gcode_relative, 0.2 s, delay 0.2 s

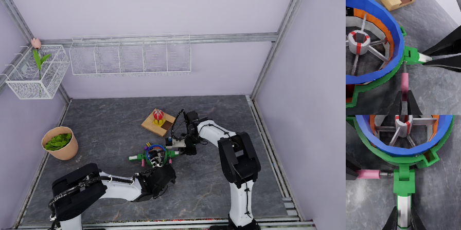R 352 -103 31, -3 44 -90, 100 8 1, 18. L 280 -49 33, 74 -33 -58, 6 -83 55, 10. Camera -106 -60 888, 63 -1 -78, -2 -100 -1

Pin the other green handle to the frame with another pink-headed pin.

T1 G91 G1 X0.4 Y0.0 Z0.2 A0.0 B0.0 C0.0 S0.0
T2 G91 G1 X1.8 Y-0.1 Z0.1 A0.0 B0.0 C0.0 S0.0
